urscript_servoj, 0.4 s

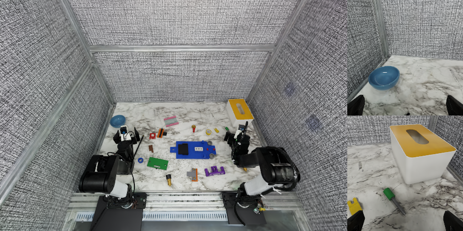R joints 0 90 17 54 14 4, 372 -350 94, 91 -26 -32, -26 -96 2, 94. L joints -1 85 10 72 -16 2, 356 345 157, 96 26 -5, 26 -97 -6, 94. Camera -138 52 897, 64 0 -77, 0 -100 -1
servoj([-0.0053, 1.5791, 0.2932, 0.9459, 0.2438, 0.0697]) # right
rq_move(0) # right
servoj([-0.0144, 1.4845, 0.1788, 1.2545, -0.2828, 0.0425]) # left
rq_move(0) # left

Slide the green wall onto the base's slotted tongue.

servoj([-0.0046, 1.3989, 0.3473, 0.6460, 0.2422, 0.0674]) # right
servoj([-0.0182, 1.3447, 0.2243, 1.0037, -0.2785, 0.0348]) # left
